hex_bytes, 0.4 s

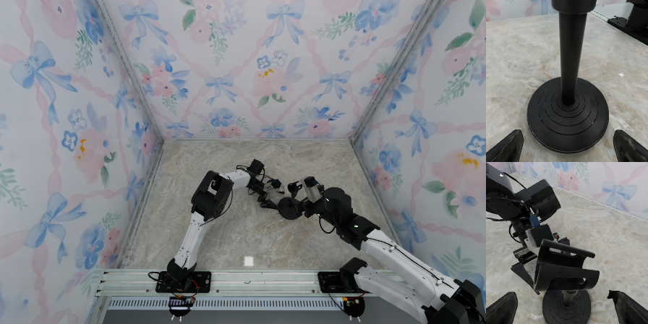R 226 699 402, -45 46 77, 85 -6 53, 92. L 171 839 452, 85 38 -36, -39 -1 -92, 85. Camera 883, 0 78 63, 100 0 0

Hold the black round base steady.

8BB86175397650A6AE0098047FA89481E8AF7F6147
